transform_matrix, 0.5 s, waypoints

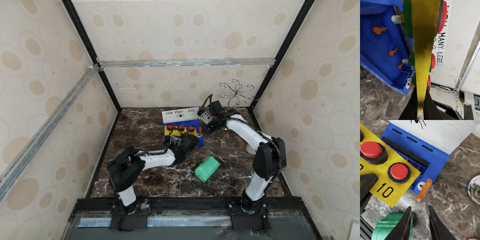R 378 -106 178, 29 34 -89, 65 -76 -7, 31. L 357 6 167, 92 -9 -39, 38 -13 92, 8. Camera -135 40 883, 65 1 -76, 0 -100 -1
right matrix: 0.700 0.651 0.295 0.378 0.561 -0.756 0.338 -0.106 0.443 -0.071 -0.894 0.178; gripper: 0.031
left matrix: 0.130 0.375 0.918 0.357 0.988 -0.125 -0.089 0.006 0.082 0.918 -0.387 0.167; gripper: 0.008

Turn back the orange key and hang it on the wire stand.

right matrix: 0.874 0.347 0.341 0.386 0.311 -0.937 0.156 -0.096 0.374 -0.030 -0.927 0.187
left matrix: 0.020 0.329 0.944 0.370 0.997 0.061 -0.042 0.000 -0.071 0.942 -0.327 0.143; gripper: 0.000
